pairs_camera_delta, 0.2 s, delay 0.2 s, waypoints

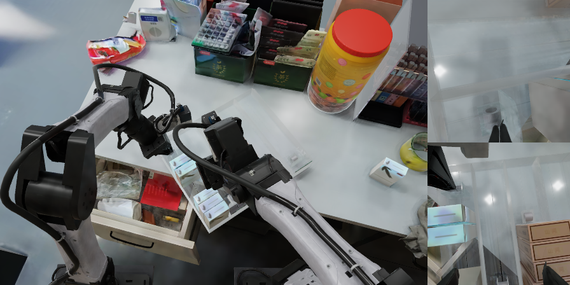R 14 41 773, -21 -9 97, 90 -41 16, 72. L -116 22 890, 45 45 77, 40 67 -62, 0. Camera 860, 0 -42 -91

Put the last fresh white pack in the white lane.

R: position x=+50 y=+2 z=-7 rotation rx=-1.1 ry=+1.9 rz=+6.7 grip=+1 | L: position x=-15 y=+14 z=+21 rotation rx=-1.7 ry=-4.5 rz=+3.1
